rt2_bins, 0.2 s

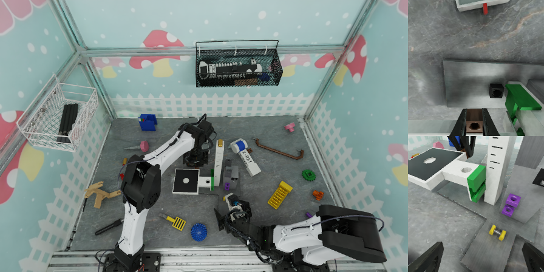R 186 -48 71, 82 40 -41, 43 -90 -1, 95. L 356 72 102, 7 -4 -100, -5 -100 4, 20. Camera -121 48 892, 63 -1 -77, -1 -100 0

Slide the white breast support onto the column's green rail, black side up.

0 128 128 128 128 128 128 0 130 125 127 127 129 125 255
